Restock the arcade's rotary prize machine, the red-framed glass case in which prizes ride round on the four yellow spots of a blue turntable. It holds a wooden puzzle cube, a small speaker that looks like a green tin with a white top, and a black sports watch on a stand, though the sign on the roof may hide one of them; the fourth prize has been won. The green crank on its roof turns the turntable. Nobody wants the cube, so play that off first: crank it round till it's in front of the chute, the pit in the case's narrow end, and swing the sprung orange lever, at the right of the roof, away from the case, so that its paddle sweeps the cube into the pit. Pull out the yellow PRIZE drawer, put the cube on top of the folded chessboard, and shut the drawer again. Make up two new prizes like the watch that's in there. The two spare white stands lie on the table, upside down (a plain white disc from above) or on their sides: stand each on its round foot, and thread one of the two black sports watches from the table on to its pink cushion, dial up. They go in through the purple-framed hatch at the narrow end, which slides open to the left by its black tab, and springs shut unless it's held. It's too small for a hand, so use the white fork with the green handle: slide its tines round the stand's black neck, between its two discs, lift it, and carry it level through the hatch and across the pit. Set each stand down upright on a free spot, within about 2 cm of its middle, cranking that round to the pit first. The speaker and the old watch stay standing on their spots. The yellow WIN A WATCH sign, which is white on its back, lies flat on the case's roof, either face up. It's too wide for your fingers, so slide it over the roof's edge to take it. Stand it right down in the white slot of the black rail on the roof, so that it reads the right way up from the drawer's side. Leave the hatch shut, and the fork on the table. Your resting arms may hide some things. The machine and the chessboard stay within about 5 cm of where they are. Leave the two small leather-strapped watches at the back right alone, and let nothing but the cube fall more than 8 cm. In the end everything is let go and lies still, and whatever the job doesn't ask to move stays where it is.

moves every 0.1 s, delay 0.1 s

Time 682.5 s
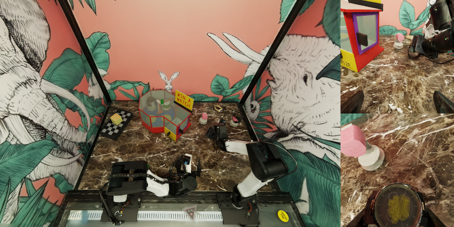C550 R576708390504562578595522478068 L532685329531514594594484471091

R489472536516490486490
R490472534515491488490
R489472535515492489490
R489472532515493491490
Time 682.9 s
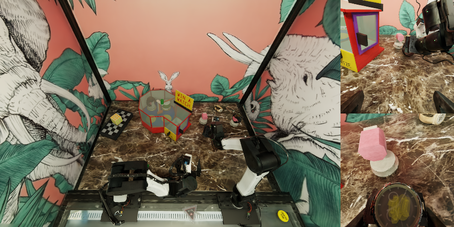C550 R572707396502558582599512490068 L532685329531514594594484471091

R491473529514494492490
R493474526513496494490
R494475525512496495490
R494476525511497496490
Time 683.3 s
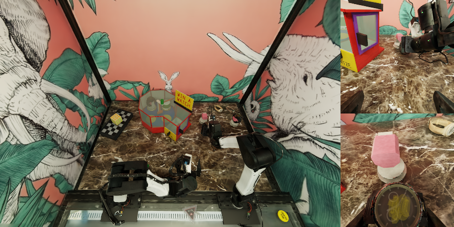C550 R569707400500555583600505496068 L532685329531514594594484471091

R493476524511497496490
R493477523511497496490
R495477520510498498490
R497477518510499499490
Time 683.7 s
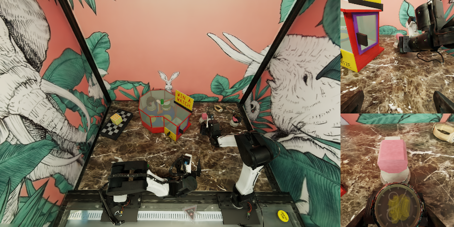C550 R568707402499554584600502500068 L532685329531514594594484471091

R498477516509499500490
R498477516509500500490
R498477516509500500490
R499477516509500500490
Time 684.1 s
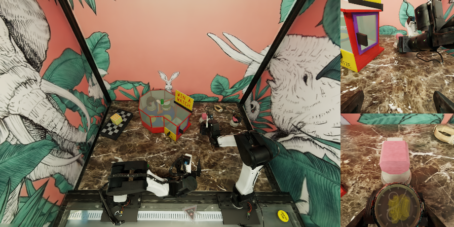C550 R567706403499553585600501500068 L532685329531514594594484471091

R499478514509500500490
R500483510507500500490
R501489506504501500490
R502494503
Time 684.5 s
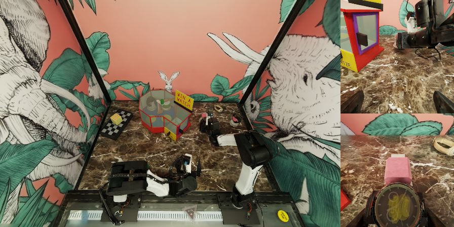C550 R566702406498547588600501501068 L532685329531514594594484471091

R502497501
R502499500
R502500500
hold
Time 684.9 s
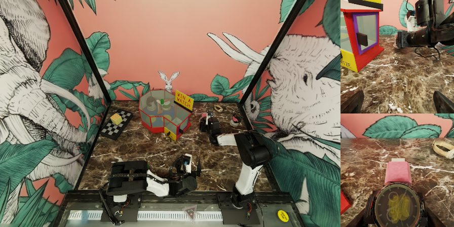C550 R567701407499547588600501501068 L532685329531514594594484471091

hold
hold
hold
hold
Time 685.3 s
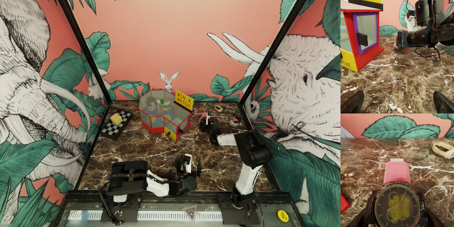C550 R567701407499546589600501500068 L532685329531514594594484471091

R500499500
R500498501
R500498502
R500498503
R500499505
R500501506
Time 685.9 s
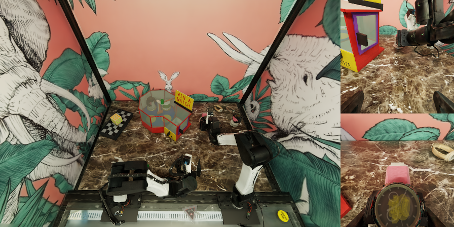C550 R566699408499545589600501500068 L532685329531514594594484471091

R500505506
R500510505
R500514504496499499490
R501514504496499500490
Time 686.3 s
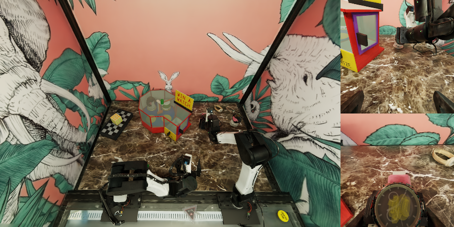C550 R566698411499545590600502500068 L532685329531514594594484471091

R500511506497499500490
R499509507
R498509507498498500490
R498509506497498500490
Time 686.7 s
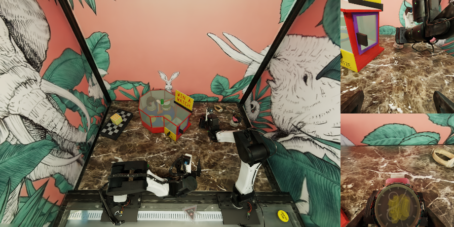C550 R566699414500544590600502499068 L532685329531514594594484471091

R499510503497498500490
R499510501497498500490
R499510499497498500490
R499510498497498499490
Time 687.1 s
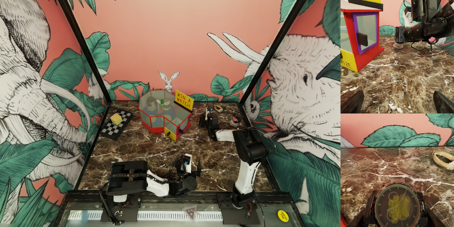C550 R566699415500544590600502500068 L532685329531514594594484471091

R498510498497498499490
R498510498497498499490
R499509499497498500490
R499506499
R500502500
hold
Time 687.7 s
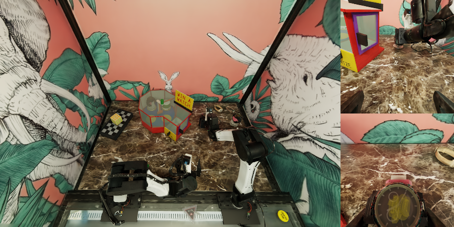C550 R566701415498546589600502501068 L532685329531514594594484471091

hold
hold
R500502503
R500502506
R500502508
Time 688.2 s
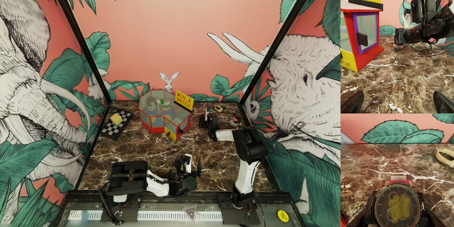C550 R566701416498546589600502501068 L532685329531514594594484471091

R501502508
R501502506
R501502506
R500502507
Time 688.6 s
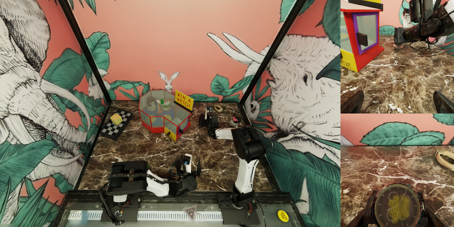C550 R566701418498546589600502501068 L532685329531514594594484471091

R500501507
R500502504
hold
hold
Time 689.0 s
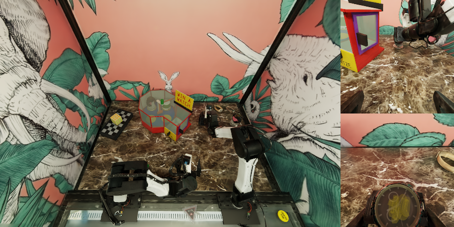C550 R566701420498546589600502501068 L532685329531514594594484471091

hold
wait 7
R500501499500500500525 L492502506496501506500
R500501499500500500525 L483503513493502512500
R500501499500500500517 L476495520491501513500
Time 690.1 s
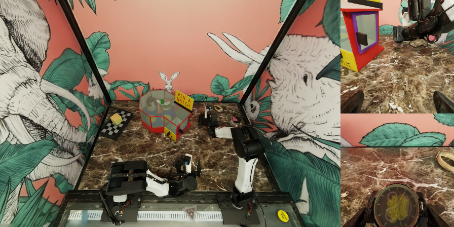C550 R566701420498547589600502501091 L531685330532517593595487470091

L471490526490499511500
L473493523490499511500
L475492522490500510500
L477489522490500509500
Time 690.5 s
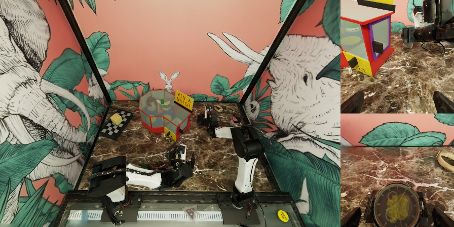C550 R566701420498547588600502501091 L521680339527527592596492474091

L478485522491500508500
L478482523491500507500
L477482523491500508500
L478483523491500508500
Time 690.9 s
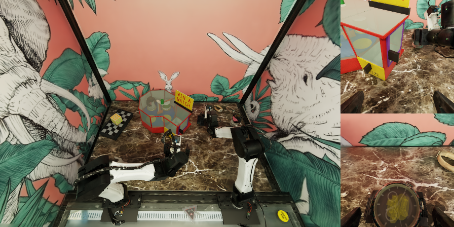C550 R566701420498547588600502501091 L512673349521536591598494480091

R500497491 L477482523491500508500
R501493482499501499500 L477481523491501508500
R501489477 L477481522491501508500
R498476476502500500500 L477479522492501507500
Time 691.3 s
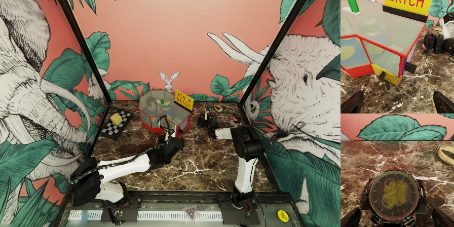C550 R568705415499550586600501501091 L505667357516543589599497483091

R494468475504498501500 L478478522493500506500
R491470472503497501500 L477477523494500506500
R484479468501493500500 L480475522496499504500
R477486465499490500500 L482476521497499504500
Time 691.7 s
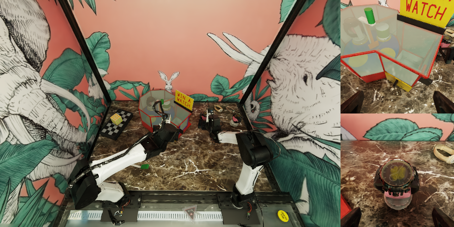C550 R566697407496548588600501503091 L497659366512548587599498488091

R474493466498488499500 L487481518497499503500
R470496465497487499491 L493491512497500503500
R469497465497486498491 L498500506497502503500
R467497463497485498495 L501504501498502503500
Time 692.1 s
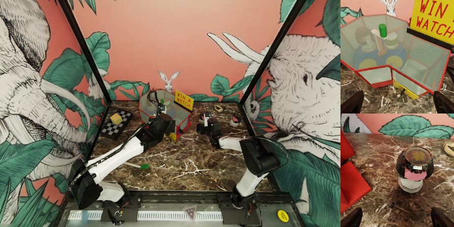C550 R557697397486550585599500515083 L493654370510549587599499490091

R475496472498488499500 L502503501498502503500
R476497473498488499495 L501501502
R474498471498488499495 L501501502
R468499464497486498500 L501499503
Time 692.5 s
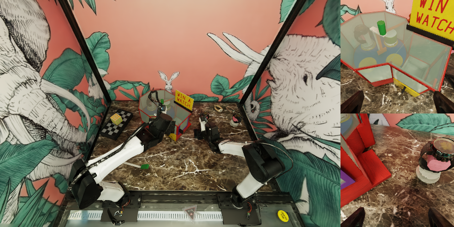C550 R547698387475553581596500529079 L493655370510551586599501488091

R474497472498489499500 L501498502
R475496473499489499494 L500497502
R475498472498489499494 L500498501
R469500466498486498500
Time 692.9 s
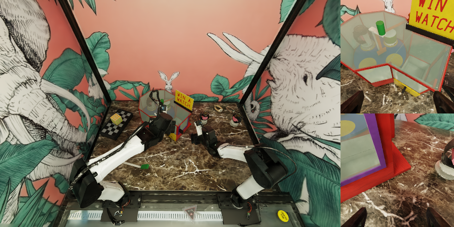C550 R540699380468554578592499539074 L493655370510550586599501488091

R474498473498489499500
R475498473498489499495
R474498472498489499495
R468499466498486499500
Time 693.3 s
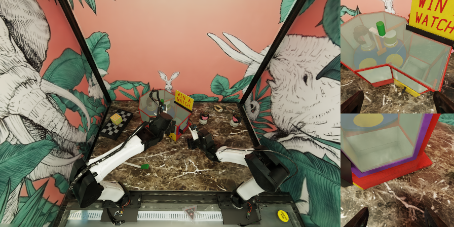C550 R529699371458556571586499552070 L493655370510550586599501488091

R475498473498489499500
R476498473498489499495
R475498472498489498495
R468497468498486498500
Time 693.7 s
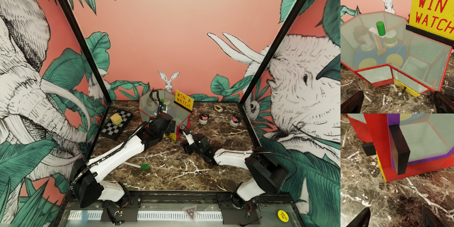C550 R521701364452558565580499560065 L493655370510550586599501488091

R474496474499489499500
R473494477499489499495
R470493477499489500495
R463494472499486499500
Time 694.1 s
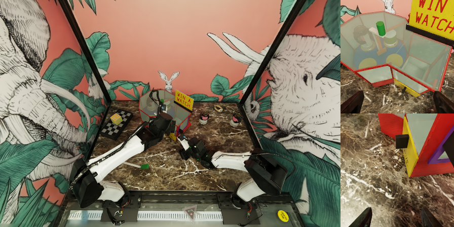C550 R512701355445560558572499570061 L493655370510550586599501488091

R470495478499489499500
R471499477498488498495
R470500476497488498495
R463500471497485498500
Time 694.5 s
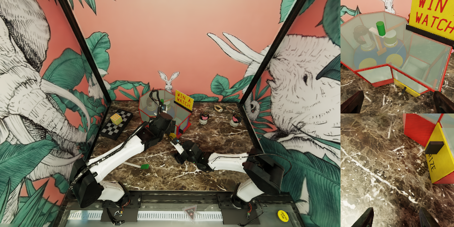C550 R500701347438562548561499579057 L493655370510550586599501488091

R470499476498488498500
R470500477498488498500
R469500476498487497500
R463500471497485497500
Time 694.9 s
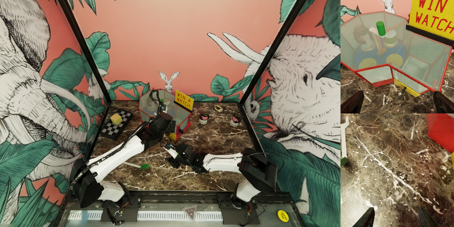C550 R490702339433564539550500586057 L493655370510550586599501488091

R471500476498487498500
R471500476498488498500
R471500478498488498500
R468499477498488498500
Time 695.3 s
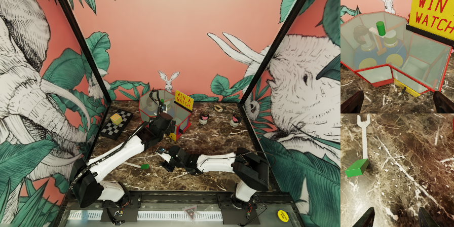C550 R480703333430565530540500592057 L493655370510550586599501488091

R471498478498488498500
R482498484498492498500
R485499487499493498500
R486499488499494498500
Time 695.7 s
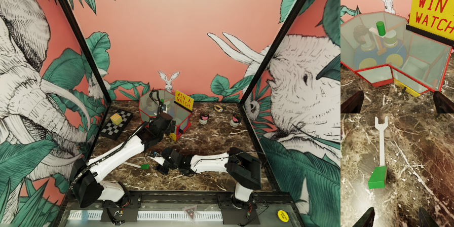C550 R474703329429566524533501595057 L493655370510550586599501488091

R485498488499494499500
R486497489499494499500
R488497490499495499500
R488498491499496499500
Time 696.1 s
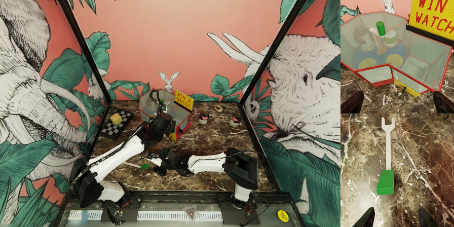C550 R470703327428566521529501596057 L493655370510550586599501488091

R488498490499496499500
R489498490499496499500
R491498492499496500500
R494497493499497500500
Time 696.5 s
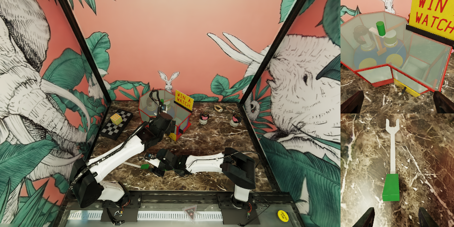C550 R468703325427566520527501596057 L493655370510550586599501488091

R495498494
R496497495
R496497495
R496497495
R496498496
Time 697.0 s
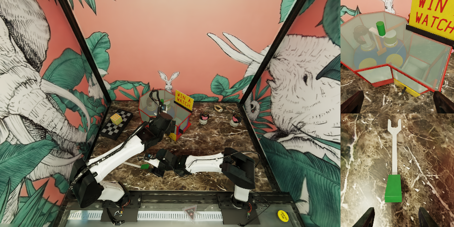C550 R467702325427566518526502597057 L493655370510550586599501488091

R498499497
hold
hold
hold
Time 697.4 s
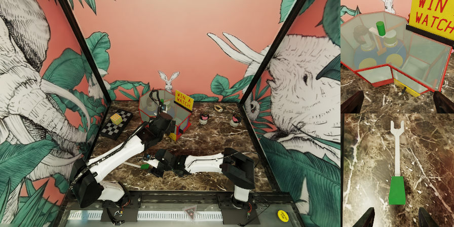C550 R467702324427566517525502597057 L493655370510550586599501488091

hold
hold
R492505503
R485510505501499501500
R480517506
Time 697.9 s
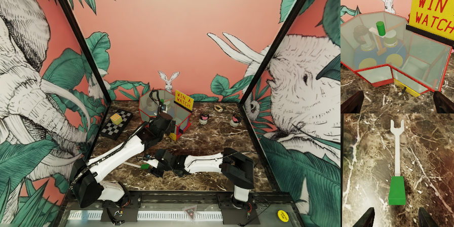C550 R465705325428567517525502597057 L493655370510550586599501488091

R479519505
R482512504
R484504504
R487498504501500503500
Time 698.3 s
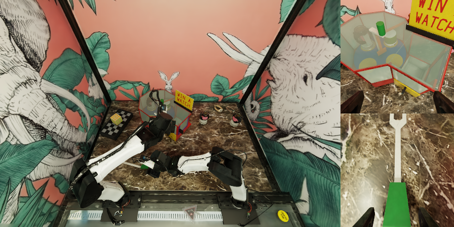C550 R460712325429568516524502597057 L493655370510550586599501488091

R488497504501500503500
R492497503
R496499502
R498499501
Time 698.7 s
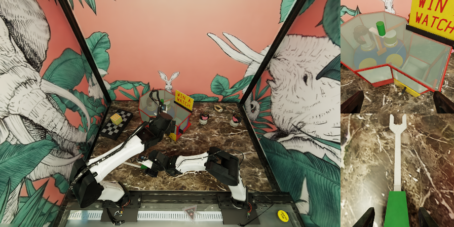C550 R458711326428567516524502597057 L493655370510550586599501488091

R498498501
R498498501501501502460
R498498501501501502460
R498499501501501501462
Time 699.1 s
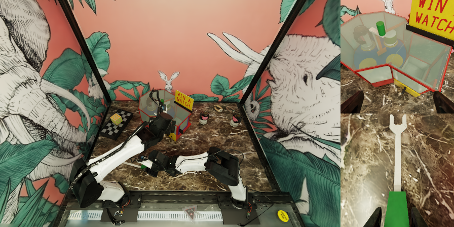C550 R458711326428567516524502597024 L493655370510550586599501488091

R499499501500501501477
R499499501500501501477
R499499501500501501477
R500487503501502501490
R501476504501503501490
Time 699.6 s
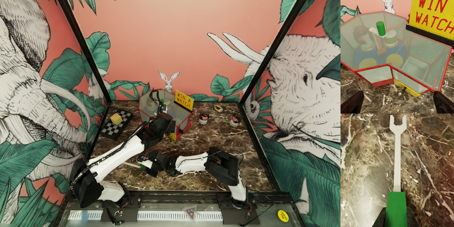C550 R458711326428567517524502597024 L493655370510550586599501488091

R513472499501506502490
R524468494501509502490
R536471488501511503490 L504503497499504505500
R540476485501512503490 L508507494498507510500
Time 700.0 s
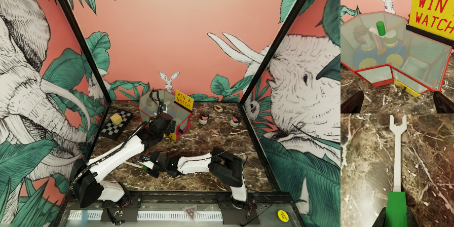C550 R464708323429568520529501596024 L493655370510551586599501488091

R535483488500511503490 L510508492498509513500
R534486490500511503490 L513508491497511516491
R534485491501512504490 L517506489497514517491
R533484492502512505490 L516504489497513516495
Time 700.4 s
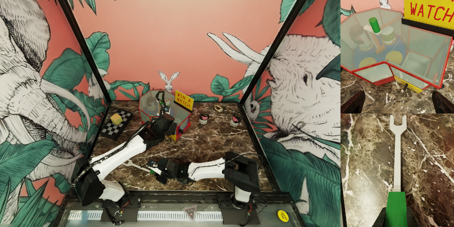C550 R479708317434570526537500593024 L497658369511554583597514478083

R533483491502512505490 L516506488497514517495
R534484491502512505490 L516508487497514517495
R533485493501512504490 L515507488497513516500
R536487495501512504490 L515508488497514517494
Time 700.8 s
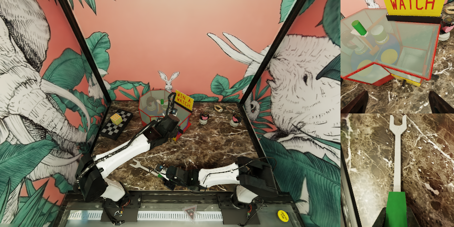C550 R490707311435569532544500590024 L502661366513558581590527466078

R539489497501513503490 L515507488496515518494
R538493499501513502490 L514506489497514517500
R541495502501513501490 L514507489496514517494
R544496505501514500490 L514509488496515518494
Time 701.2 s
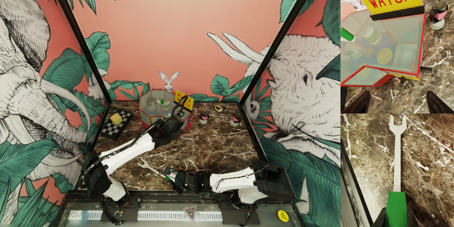C550 R501706309437568537552501586024 L506662364514562578581538455070

R542497506501513500490 L512508489496514516500
R543497510501514499490 L512509489496514517494
R545499513501515499490 L512509489496515518494
R543500513502514499490 L512507489496514516500
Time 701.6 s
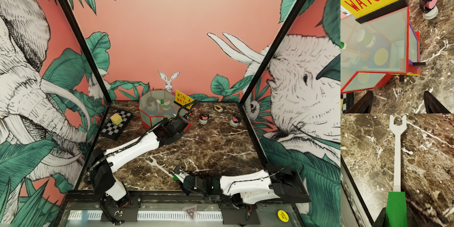C550 R511705310441568542559501581024 L509665363513565575570547446063

R546501516502514498490 L511508489496515517495
R547501519501515498490 L510509489495515518495
R542502519501514498490 L509508490496514516500
R544502521501514498490 L509509490495515517494
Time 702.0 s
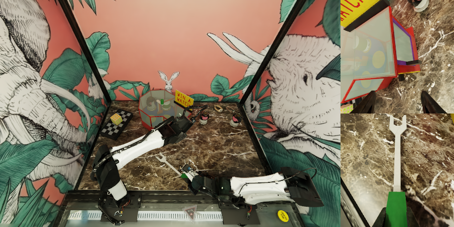C550 R524705314446568549568502573024 L512667361512569571554555437058

R546504521501514497490 L509510489495516519494
R540504518501512497490 L508508490496514516500
R539503519501511498490 L508510490495515517494
R540504522500511497490 L506510490495516519494
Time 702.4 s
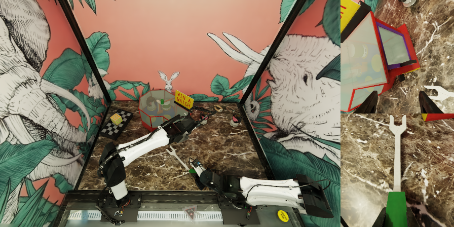C550 R534705319451567555576502565024 L514669360511572568539560430051

R535505518500509497490 L506508492496514516500
R534503519500508498490 L506509491495515517495
R533504519500507498490 L505510491495516518495
R529504517500506499490 L505508492495514516500
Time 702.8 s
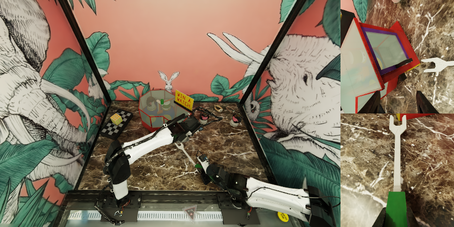C550 R545704327458567561584503554024 L516670360508575565522563425044

R529502519501507499490 L504509492495514517494
R527501519501505500490 L503510492495515518494
R526499520502506500490 L502509493495514517500
R528499522503507500490 L501510493495514517495
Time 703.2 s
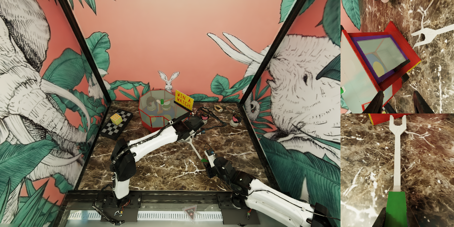C550 R557705336468567567591503541024 L517672361506578562504562422039

R524496523504506501490 L501509493495514518495
R524495525504506502490 L501508494496514517500
R527493528505508501490 L500508494496514518500
R525494527505507501490 L498509495496514519500
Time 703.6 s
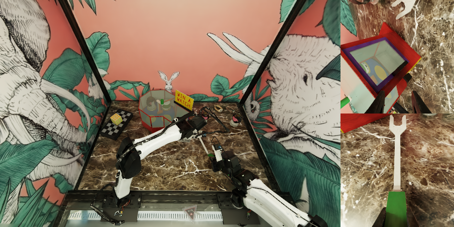C550 R567705343476566571596502529024 L518674361503580560488559421035

R523492526506506501490 L498508496496513518500
R515488522507504501490 L497507495497511515500
R511488520507503501490 L496507495496511515500
R508488520506502501490 L496506496496511516500
